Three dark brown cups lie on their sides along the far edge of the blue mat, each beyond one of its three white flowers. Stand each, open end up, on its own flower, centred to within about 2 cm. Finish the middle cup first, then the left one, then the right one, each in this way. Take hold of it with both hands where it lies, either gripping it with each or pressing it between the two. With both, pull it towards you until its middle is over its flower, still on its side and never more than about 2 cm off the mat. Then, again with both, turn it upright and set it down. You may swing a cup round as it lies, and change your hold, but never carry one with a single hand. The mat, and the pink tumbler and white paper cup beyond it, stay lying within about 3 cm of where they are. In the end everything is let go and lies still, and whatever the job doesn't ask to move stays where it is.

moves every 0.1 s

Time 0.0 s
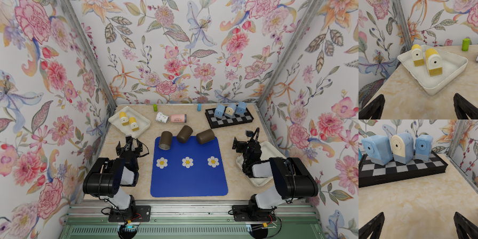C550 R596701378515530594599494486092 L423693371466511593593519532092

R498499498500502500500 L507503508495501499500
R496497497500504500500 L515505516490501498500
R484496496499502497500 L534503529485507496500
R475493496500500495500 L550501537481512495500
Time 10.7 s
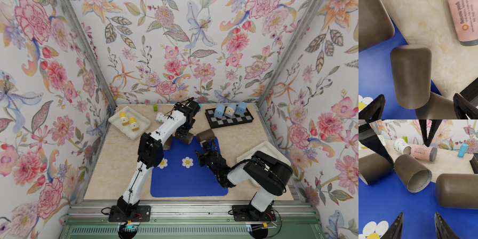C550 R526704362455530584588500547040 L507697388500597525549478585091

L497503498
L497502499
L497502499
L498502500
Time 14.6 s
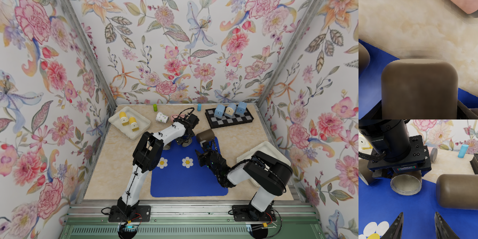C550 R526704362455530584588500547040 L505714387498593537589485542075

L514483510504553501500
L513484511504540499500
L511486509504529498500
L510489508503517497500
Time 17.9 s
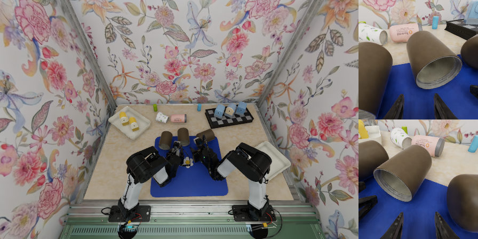C550 R520713372456534583588499548040 L497713370519526595598502480039

R497486505503501503500 L503487503504501496500
R498488504503501503500 L503487503504501496500
R499490503 L503487503504501496500
R500492502 L503487503504501496500
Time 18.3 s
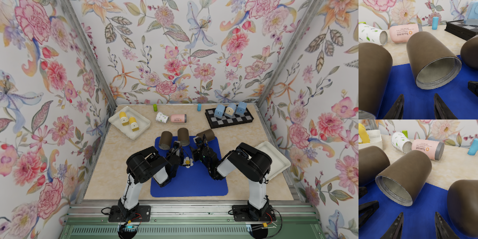C550 R519711373455532583588500547040 L497713370519525595598501480039

R500493502 L503488503504501496500
R500493502 L502490502503501497500
R500493502 L501493501
R500494502 L501495501
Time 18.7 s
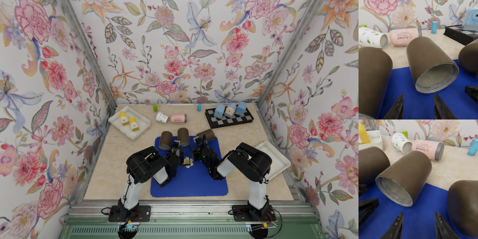C550 R519711373455532583588500547040 L497711371520523595598499480039

R500494502 L501496501
R500494502 L501496501
R500494502 L501496501
R500494502 L501496501
R500494502 L501496501
R500495501 L501496501
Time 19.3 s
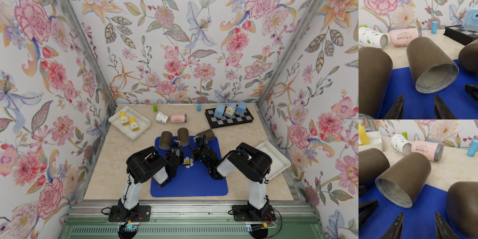C550 R519711373455531584588501547040 L497711371520523595598499480039

R500496501 L501496501
R500498501 L501496501
L501496501
L500496501
L501497501
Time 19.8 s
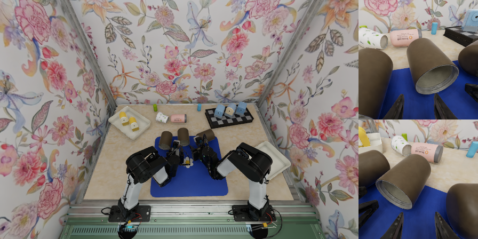C550 R519710373455531584588501547040 L497711371520522595598498480039

L501498500
hold
hold
R493504506500497496500 L502499510501498502500
R486510513500495492500 L504498520501497503500
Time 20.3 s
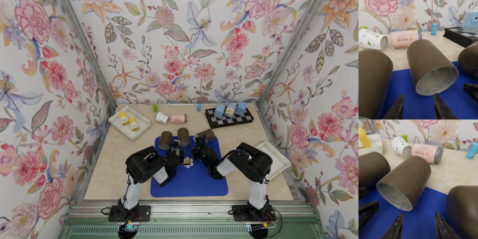C550 R518709374455530584588501547040 L497710371520522595598499480039

R483513518499495492500 L506500526501498502500
R486524517497496492500 L506509525499499503500
R493534513494497492500 L503520519496500505500
R497536511494498492500 L502524515495501505500
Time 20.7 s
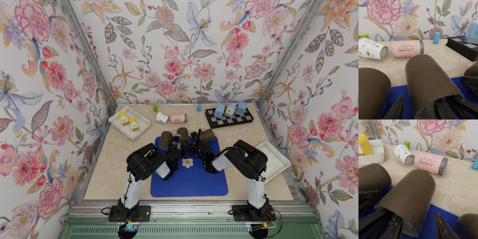C550 R512707382453527584587498549040 L498707380518517597598497482039

R499529504495498494500 L501519509496500504500
R500523499496498495500 L500515504497500502500
R500520496496498496500 L499516499496500503500
R500518496496498496500 L498519497496500503500
R500518496496498496500 L498519497496500503500
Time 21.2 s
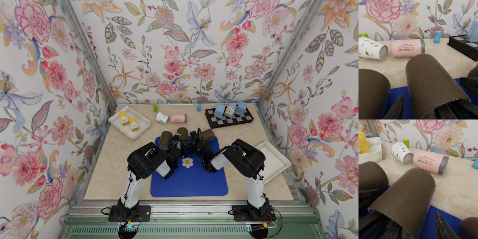C550 R512708383454527584587498548040 L498708381518518597598497482039

R500518496496498496500 L498518497496500503500
R500518496496498496500 L498517497496500503500
R500518496496498496500 L498517498496500503500
R500517497497498497500 L498517498496500503500
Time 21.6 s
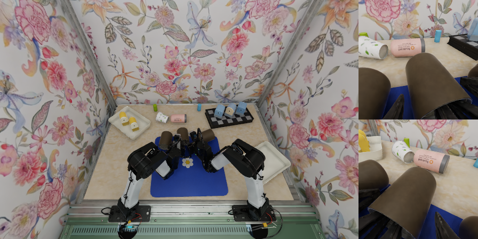C550 R512709383454529584587498549040 L498708381518518597598498482039

R501515497497499497500 L498517498496500503500
R501511498498499498500 L498516498496500503500
R501506499 L498516498496500503500
R501505499 L498515498496500503500
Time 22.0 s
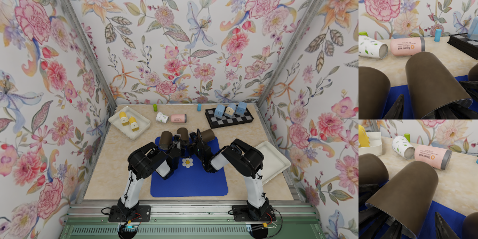C550 R512712382453530583587498550040 L498709381518519597598498482039

R501505499 L498514498497500502500
R501505499 L498514498497500502500
R501504499 L498514498497500502500
R501505499 L499512498497500502500
R501505499 L499511498497500502500
